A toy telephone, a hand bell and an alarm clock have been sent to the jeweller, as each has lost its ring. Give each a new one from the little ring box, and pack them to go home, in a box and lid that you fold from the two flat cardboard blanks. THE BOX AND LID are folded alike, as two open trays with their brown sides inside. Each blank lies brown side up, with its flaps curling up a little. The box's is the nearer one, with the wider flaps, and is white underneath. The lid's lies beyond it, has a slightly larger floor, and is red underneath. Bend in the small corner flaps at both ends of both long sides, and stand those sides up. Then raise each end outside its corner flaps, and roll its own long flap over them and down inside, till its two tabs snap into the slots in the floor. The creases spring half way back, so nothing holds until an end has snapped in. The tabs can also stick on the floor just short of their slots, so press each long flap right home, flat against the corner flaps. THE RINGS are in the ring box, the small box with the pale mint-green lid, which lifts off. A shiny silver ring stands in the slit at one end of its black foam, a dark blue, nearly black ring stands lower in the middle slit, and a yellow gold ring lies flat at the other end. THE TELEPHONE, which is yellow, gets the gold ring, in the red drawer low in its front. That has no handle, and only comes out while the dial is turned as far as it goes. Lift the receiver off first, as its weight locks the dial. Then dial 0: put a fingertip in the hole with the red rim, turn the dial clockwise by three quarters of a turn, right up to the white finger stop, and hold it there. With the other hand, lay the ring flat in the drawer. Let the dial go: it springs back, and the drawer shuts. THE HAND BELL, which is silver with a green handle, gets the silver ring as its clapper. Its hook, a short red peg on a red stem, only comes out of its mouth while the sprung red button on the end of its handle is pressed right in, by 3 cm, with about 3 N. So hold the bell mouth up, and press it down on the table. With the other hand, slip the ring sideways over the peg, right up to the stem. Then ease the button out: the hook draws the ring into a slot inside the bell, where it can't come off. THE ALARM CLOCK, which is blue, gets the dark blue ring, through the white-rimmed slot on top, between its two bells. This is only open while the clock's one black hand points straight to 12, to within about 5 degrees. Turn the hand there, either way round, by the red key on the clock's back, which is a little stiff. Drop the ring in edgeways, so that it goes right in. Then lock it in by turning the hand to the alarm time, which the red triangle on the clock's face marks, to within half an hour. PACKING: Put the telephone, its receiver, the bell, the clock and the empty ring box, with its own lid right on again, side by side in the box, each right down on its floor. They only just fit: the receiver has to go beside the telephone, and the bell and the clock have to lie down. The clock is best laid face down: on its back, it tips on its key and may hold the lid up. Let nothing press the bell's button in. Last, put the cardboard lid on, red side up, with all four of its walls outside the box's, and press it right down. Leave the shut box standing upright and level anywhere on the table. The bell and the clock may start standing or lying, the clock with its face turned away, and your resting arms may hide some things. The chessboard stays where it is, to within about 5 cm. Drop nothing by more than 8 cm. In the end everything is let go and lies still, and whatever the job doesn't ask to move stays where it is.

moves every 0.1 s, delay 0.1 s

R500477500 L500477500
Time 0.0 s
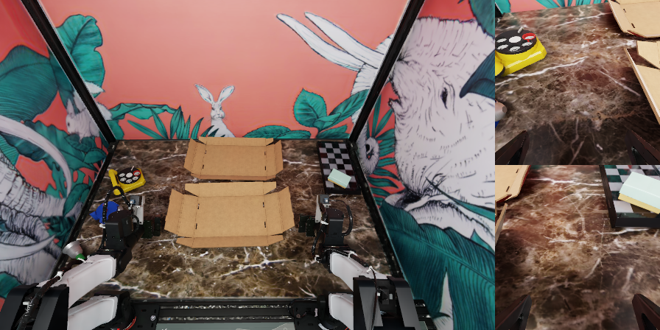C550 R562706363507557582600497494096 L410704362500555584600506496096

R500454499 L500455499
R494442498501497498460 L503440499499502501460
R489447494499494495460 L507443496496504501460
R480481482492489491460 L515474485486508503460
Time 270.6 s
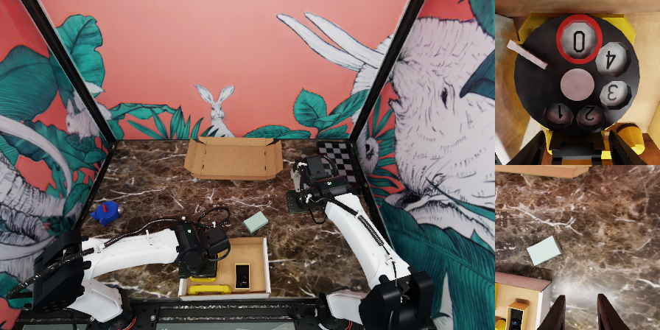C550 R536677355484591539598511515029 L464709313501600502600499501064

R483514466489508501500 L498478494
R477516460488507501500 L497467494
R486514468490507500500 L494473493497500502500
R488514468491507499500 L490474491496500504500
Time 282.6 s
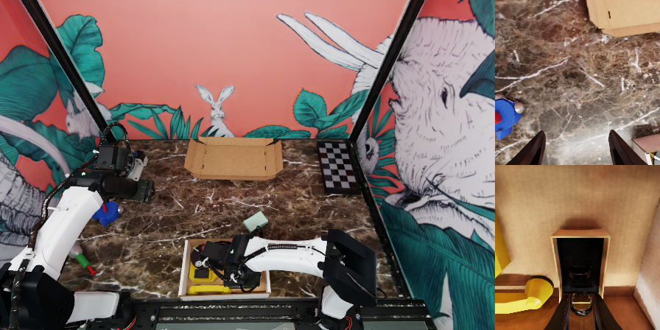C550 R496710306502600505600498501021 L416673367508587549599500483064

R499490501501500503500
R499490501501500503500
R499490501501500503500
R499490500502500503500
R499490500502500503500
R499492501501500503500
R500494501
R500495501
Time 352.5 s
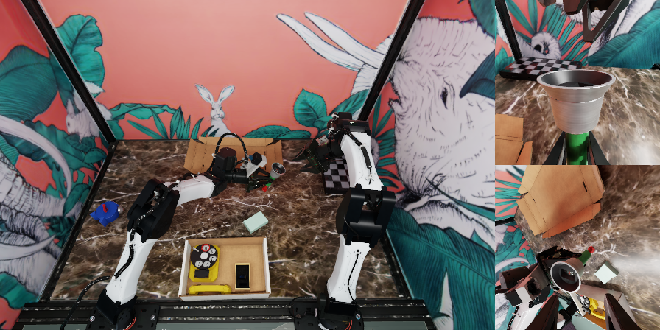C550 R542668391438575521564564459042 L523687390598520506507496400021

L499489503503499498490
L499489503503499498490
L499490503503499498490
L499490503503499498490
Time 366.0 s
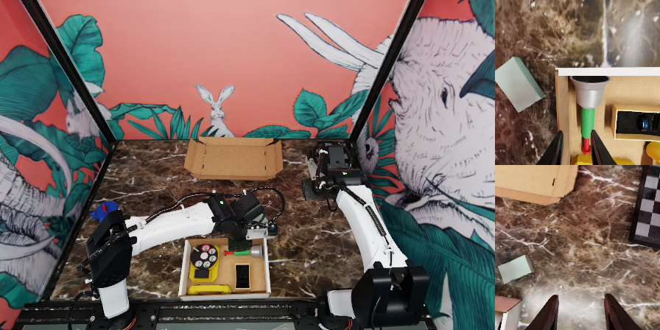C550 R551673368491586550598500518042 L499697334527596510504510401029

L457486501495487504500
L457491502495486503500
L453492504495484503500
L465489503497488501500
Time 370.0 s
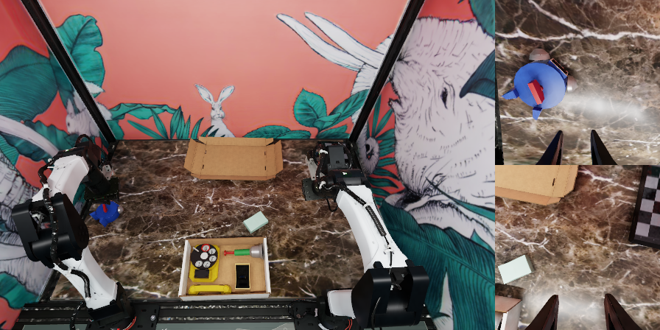C550 R551673368491586550598500518042 L380694369499600505597499526029

L477494502496488498500
L488494499496492498500
L494498497496494498500
L497501496496495498500
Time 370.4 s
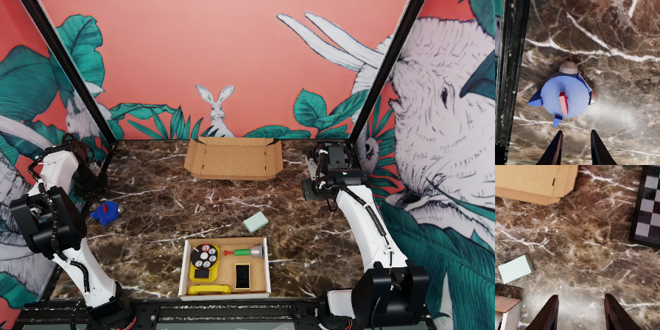C550 R551673368491586550598500518042 L371695372499600504593499536029

L495502497497494499500
L494502498498495499500
L494500499498495499500
L495500501499496500500
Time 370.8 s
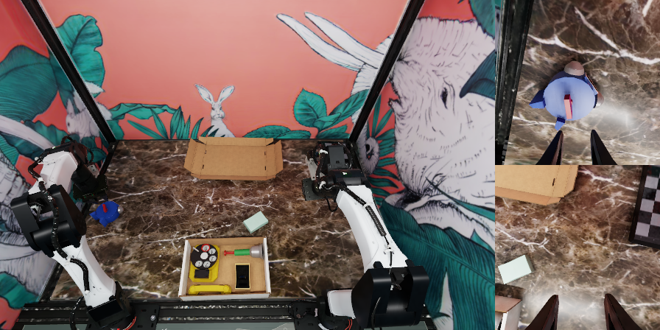C550 R551673368491586550598500518042 L369697371500600501592499540029

L495500502499496500500
L495500501500496500500
L496498502500496500500
L497496501
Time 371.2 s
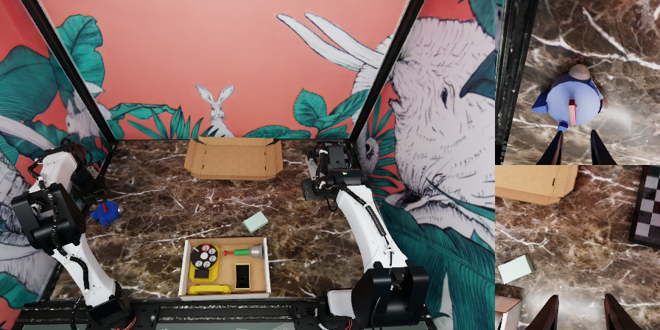C550 R551673368491586550598500518042 L367699371500600500590500543029

L499495501
L500494501
L500494501
L500494501
L500495501
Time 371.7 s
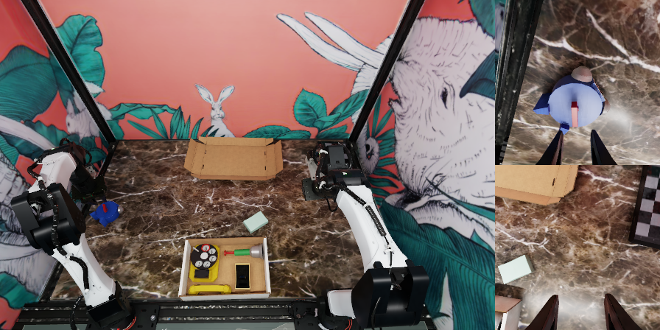C550 R551673368491586550598500518042 L367699372500600500590500544029

L501496500
L501497498
L502497498
L501497498
L501497498
L502497498
L502497498
L501497498
L501497498
L502497498
L501505496
L500511494499497500500
L500516493498496500500
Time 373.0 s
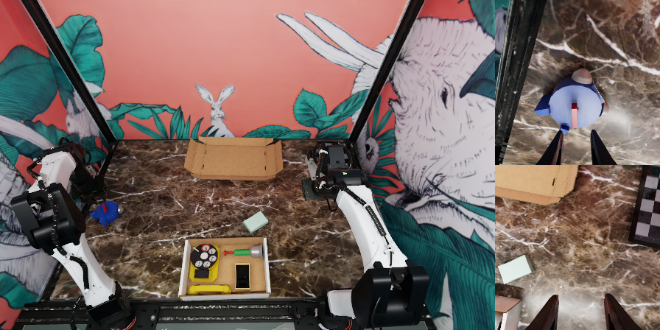C550 R551673368491586550598500518042 L366700372500600501590500545029

L500512494498497500500
L500508498
L500508498
L501511497
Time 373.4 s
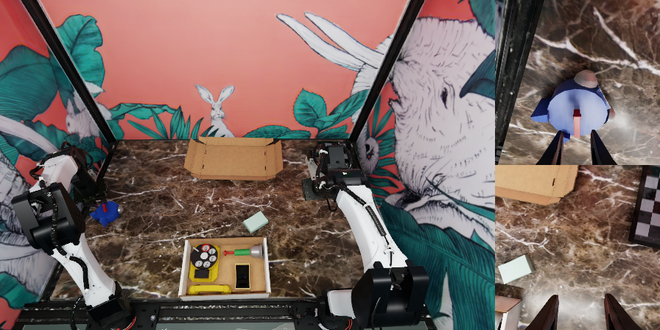C550 R551673368491586550598500518042 L366703371499600500589500546029

L502511496
L502511497
L502511497
L501508497
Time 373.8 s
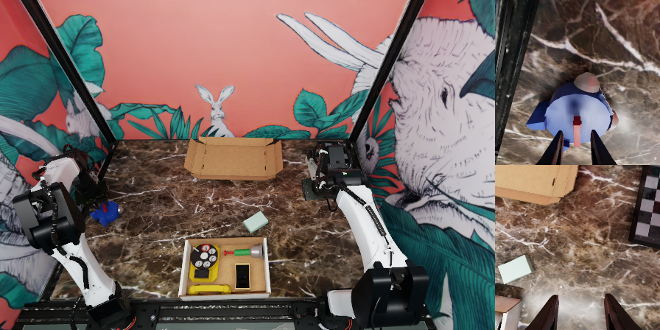C550 R551673368491586550598500518042 L366706371499600500589500546029

L501506497
L502503497
L502503496
L502503495
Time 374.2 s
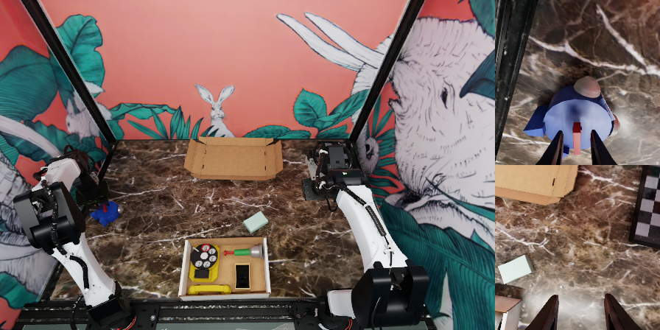C550 R551673368491586550598500518042 L366707372499600501589500546029

L502502495
L503502495
L502502495
L503502495
L503502495
L503502495
L502502495
L503502495
L503502495
L503502494
L503502493
L503501495
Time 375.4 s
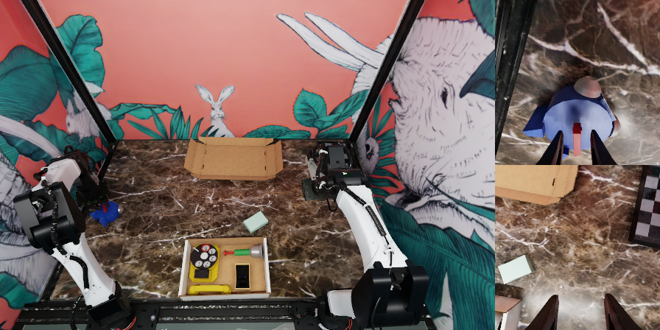C550 R551673368491586550598500518042 L366708371499600500588500547029

L501500498
L500498499
L501498499
L501498499
L500498499
L501498499
L501498499
L500498499
L501498499
L501498499
L501498499
L501498499
L500498499
L500498499
L500498499500499500471
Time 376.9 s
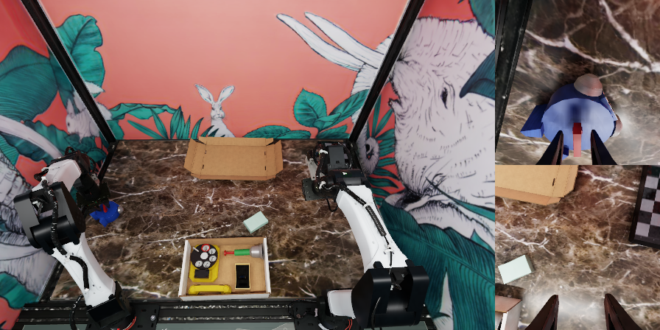C550 R551673368491586550598500518042 L366709371500600500588501547029

L501498499500499500471
L501498499500499500489
L500498499500500500493
L501498499500500500493
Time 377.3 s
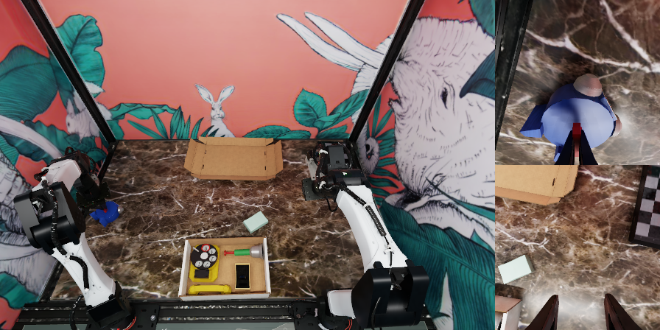C550 R551673368491586550598500518042 L366709371500600500588501547007

L501498499500500500493
L501498499
L500498499
L501498499
L501498499
L500498499
L501498499
L501498499
L501498499
L500498499
L501498499
L501498499
L500498499
L501498499
R496498499500499501500 L501486499
R492497498500498502500 L501474499
R490495497501497503500 L501459499
R490494497501497503500 L501448500
R490494497501498504500 L502447497
R488493496501497505500 L514451493502499498494
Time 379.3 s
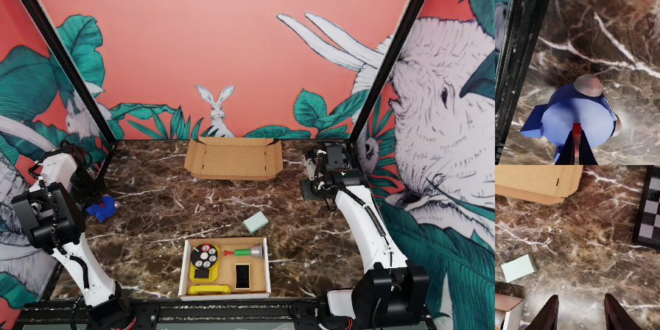C550 R549673368489586550598501520042 L365700372499600501588500547007

R487492496501497505500 L525454491504498497494
R489492496501497505500 L528459491506498497494
R489492496501498505500 L537463496511497497494
R490492496501498505500 L546472499515497497494
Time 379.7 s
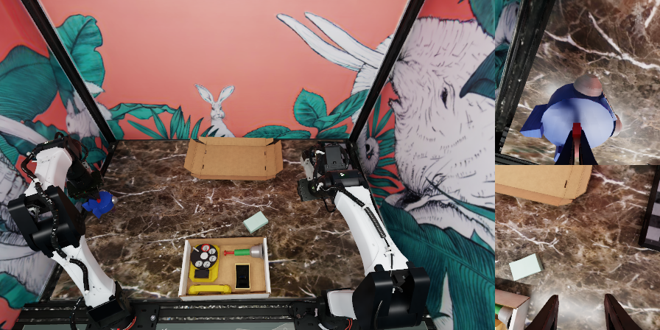C550 R546672367486585550597503523042 L369690371499600502587499550007

R489492496501497504500 L552480501517496496494
R491493497501498504500 L541483506516496496494
R490493497500498504500 L538482512518496495494
R490492497501498504500 L538481514519496495494
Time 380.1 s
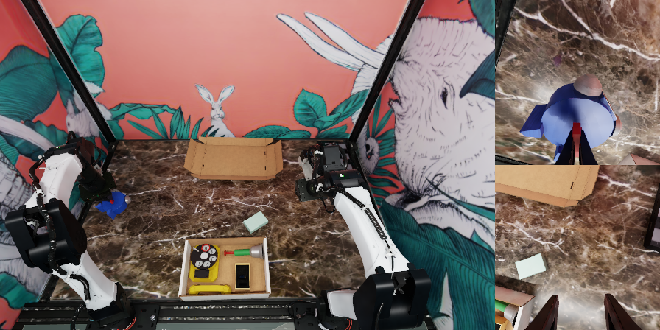C550 R544672367483585550597505525042 L383687368502599510586493551007

R489491496501498505500 L545482512520496494494
R491491497501498504500 L540480512518497494494
R491490497501498504500 L540479513519497492494
R490490497501498504500 L540479514520497490494
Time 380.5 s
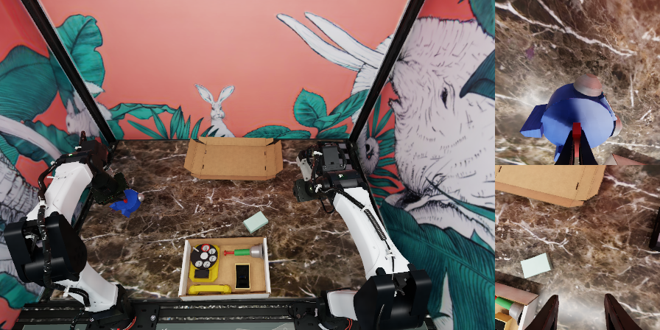C550 R542671366480585550596507526042 L395686368506598521584484552007

R489490497501497505500 L546480512520498489494
R491489498502498505500 L541480512518500490494
R491488498502498505500 L541478514518500489494
R490488498502498505500 L542478515519499487494
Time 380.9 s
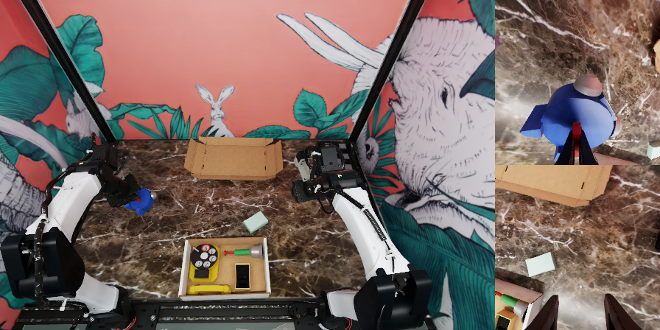C550 R540671365478584549596509528042 L406685368512594532581472552007

R488488498502497505500 L549477514519500486494
R490488499502498504500 L541477513517501487494
R490488499502498504500 L541474515517501486494
R490487499503498505500 L543474514517501484494
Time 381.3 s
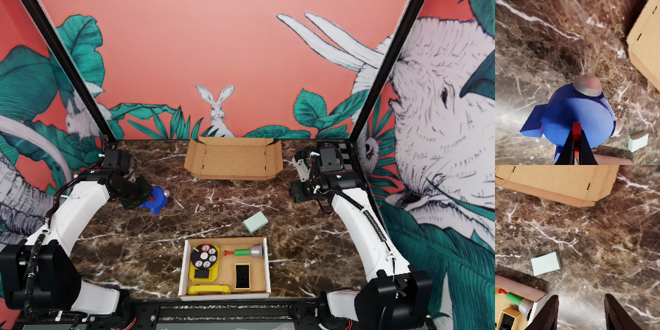C550 R538670365475584548595511530042 L418685369520589540578460549007

R489486499503498505500 L551474513518502482494
R491486499503498505500 L542474511516503484494
R490487499503498505500 L541472513516502483494
R490487500503498505500 L544470514517502482494
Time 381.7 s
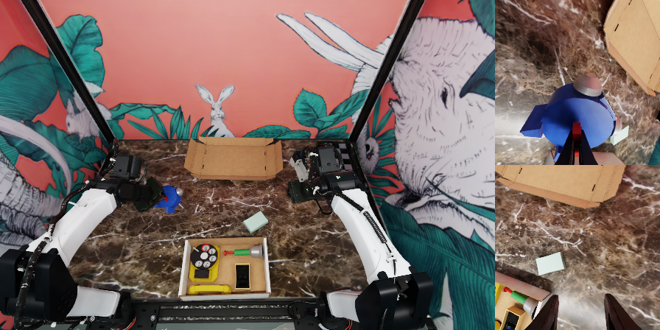C550 R536670364473583548594513532042 L429684369531584545573449546007

R488486499503497505500 L551469513517503480494
R487486500503497505500 L558467511516505478494
R487485500503497506500 L558465513516504476494
R488484500503497506500 L555464513515504476494
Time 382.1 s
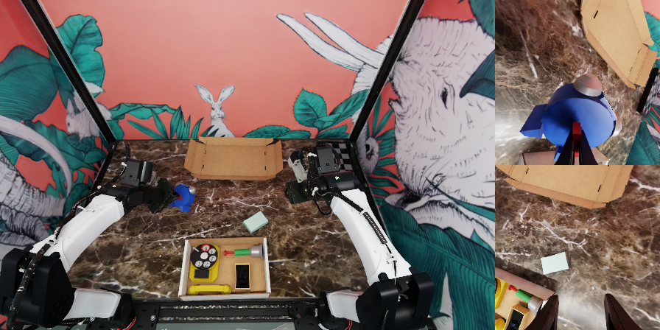C550 R534669363470583548593515534042 L442684369542576549565437542007

R488484500504497506500 L556464512514505475494
R487483500504497506500 L556463512514505474494
R487484500504497506500 L556465512513505474494
R487484501504497506500 L557467511511506474494
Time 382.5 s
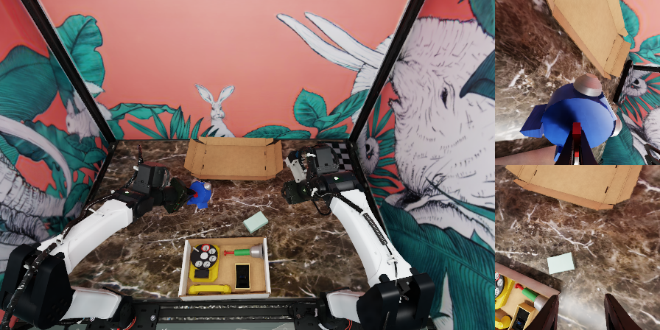C550 R531668362466582547592517536042 L456682370555565552553424538007

R487484501504497506500 L557466510510507474494
R487483501504497506500 L556463509510507474494
R487482502504497506500 L556462507509507474494
R487482502505497506500 L557461506509508473494
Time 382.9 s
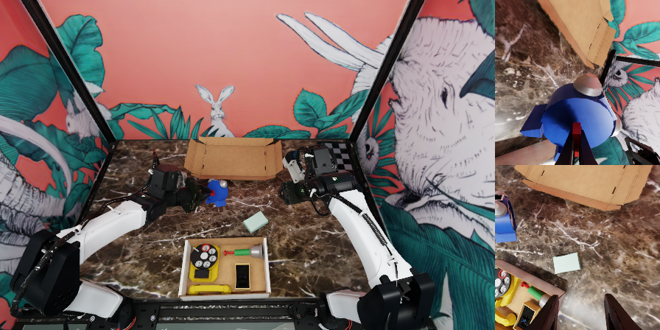C550 R529667361463581546590520538042 L470682372568554550540416537007

R487482502505497506500 L555461505509508474494
R486483501504497506500 L555464505509507475494
R486483501504497507500 L556465504509506477494
R487483501504497506500 L548464504510506479494
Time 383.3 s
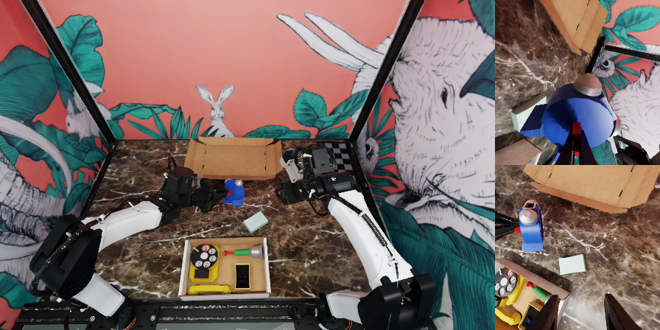C550 R526666361460580545589522541042 L484683372577544546528412538007

R486484503505497506500 L546467506511504483494
R486485504505497506500 L542466509513502485494
R487486504505498506500 L540466510514502487494
R486492507504498506500 L529464508514501488494
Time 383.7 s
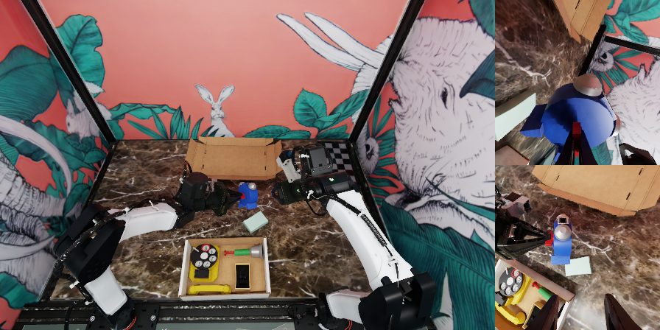C550 R523665361457578545587524543042 L496687371581540543523411540007

R485498509503498505500 L518461509513501489494
R486501509503499504500 L512458509513500489494
R487507509501499503500 L512459508513501490494
R489510509 L511460508512501490494
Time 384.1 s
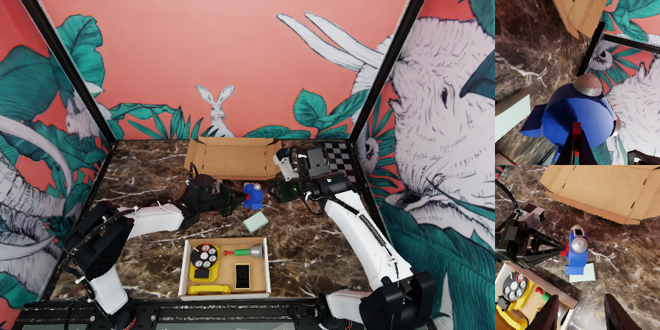C550 R520664362454575547586524545042 L499688372582538543522410539007

R492510510 L511461507512502491494
R493509510 L512461506512502491494
R493509510 L512461506512502491494
R493509509 L511462506512502491494
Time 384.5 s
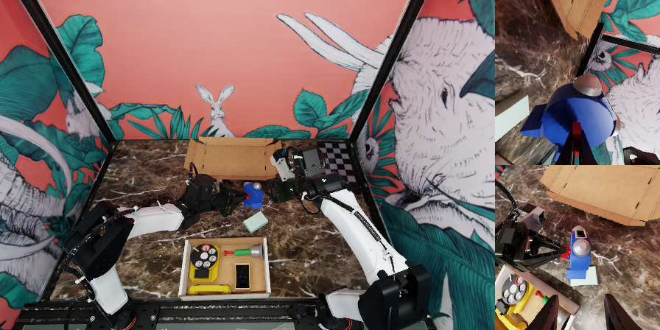C550 R518666364453575547585525545042 L499687372581538544521410538007

R494509508 L511462506512502491494
R496507507 L511462506512502491494
R497504506 L511462506512502491494
R498504505 L511462506512502491494
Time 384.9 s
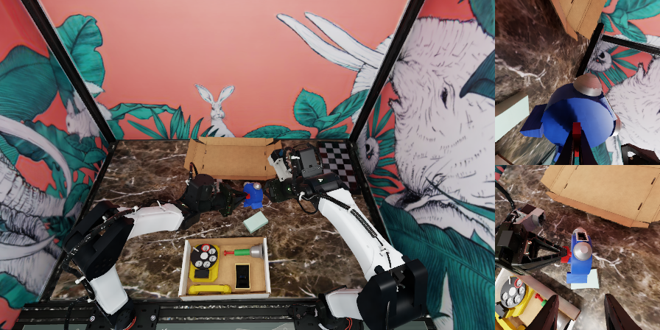C550 R517668365452575547585526546042 L499687372581538544521410538007

R498504504 L511464505511502491494
R498504504 L509470503509502493494
R498504504 L506479500507502495494
R499504504 L504485499505502496494
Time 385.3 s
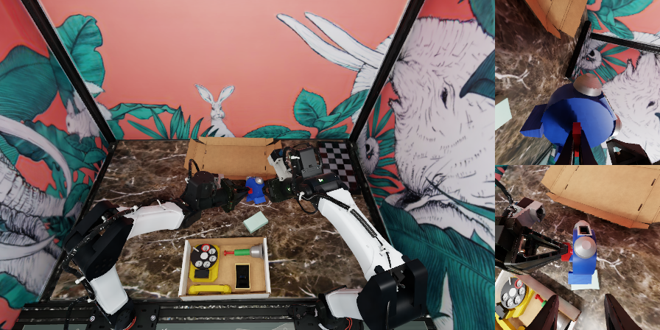C550 R516668365452574547585526546042 L501682374583531546517407533007

R499504504 L503487499504502497494
R499504504 L503487499504502497494
R499504504 L503488499504502497494
R499504504 L503488499504502497494
R499504503 L503488499504502497494
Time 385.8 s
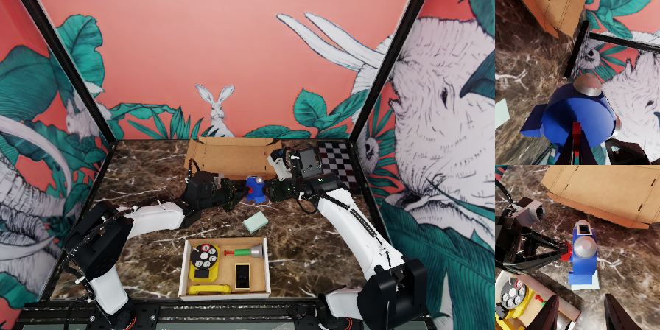C550 R516668365452574547585526546042 L501681374583531546516407532007

R499503502 L503488499504502497494
R500502501 L503487499504502497494
L503488499504501497494
L502490499503501498494
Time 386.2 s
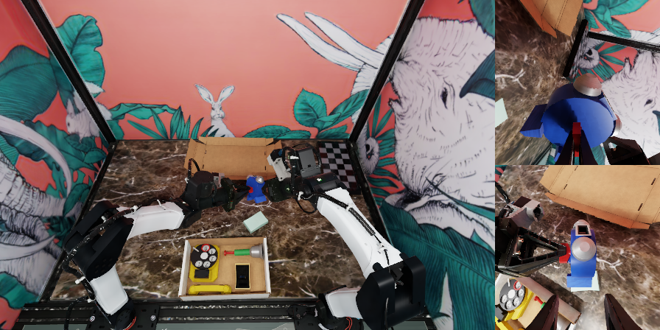C550 R516669366452574547585526545042 L501680374584529546516406531007

L501492499503501498494
L501493499
L501493499
L501494498
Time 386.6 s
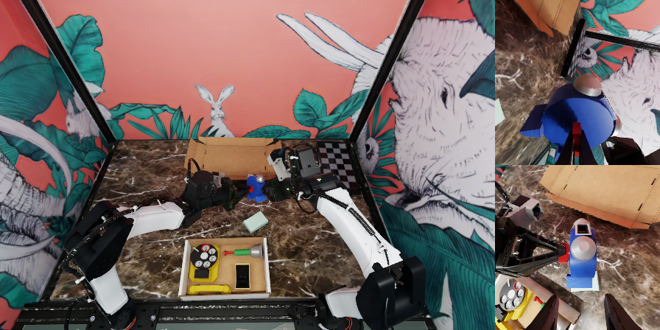C550 R516669366452574547585526545042 L501680374584528546515406530007

L501495498
L501495498
L501495498
L501495498
L500495498
L500496499
